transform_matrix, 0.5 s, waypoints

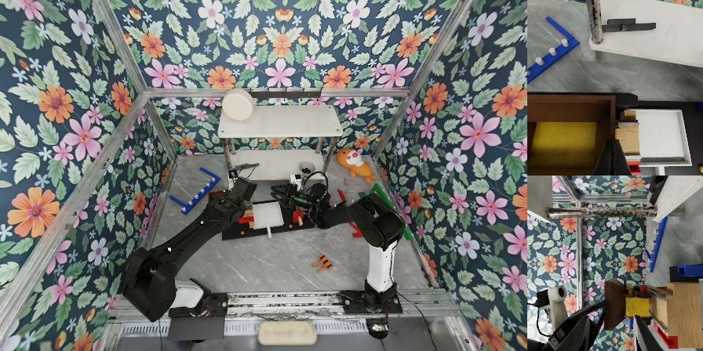R 383 29 173, 37 93 0, 0 0 -100, 39. L 341 170 192, 70 4 -71, 13 -99 7, 4. Camera -125 84 908, 63 -1 -78, -2 -100 0
right matrix: 0.929 -0.004 0.371 0.383 -0.371 0.002 0.929 0.029 -0.004 -1.000 0.001 0.173; gripper: 0.039
left matrix: 0.703 0.127 0.699 0.341 0.137 -0.990 0.042 0.170 0.698 0.066 -0.713 0.192; gripper: 0.004

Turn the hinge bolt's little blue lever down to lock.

right matrix: 0.929 -0.004 0.371 0.383 -0.371 0.002 0.929 0.029 -0.005 -1.000 0.000 0.173; gripper: 0.040
left matrix: 0.704 0.119 0.700 0.341 0.099 -0.993 0.069 0.166 0.703 0.020 -0.711 0.188; gripper: 0.000
